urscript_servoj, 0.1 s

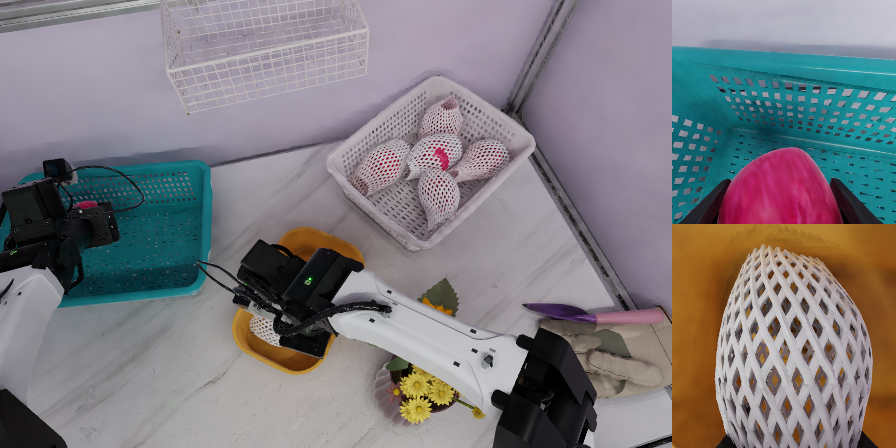R joints 43 127 111 -66 2 -17, 345 6 68, 11 6 -99, 85 -51 7, 53. L joints 3 137 113 -20 -5 6, 632 351 83, 71 11 -69, 4 -99 -12, 72. Camera 155 13 759, 46 -12 -88, -25 -97 0
servoj([0.7466, 2.2248, 1.9429, -1.1605, 0.0368, -0.2928]) # right
rq_move(115) # right
servoj([0.0526, 2.3986, 1.9800, -0.3577, -0.0833, 0.1002]) # left
rq_move(64) # left

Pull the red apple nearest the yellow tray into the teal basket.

servoj([0.7510, 2.1948, 1.8952, -1.1258, 0.0370, -0.2801]) # right
rq_move(142) # right
servoj([0.0524, 2.4511, 1.9595, -0.3130, -0.0849, 0.1013]) # left
rq_move(93) # left
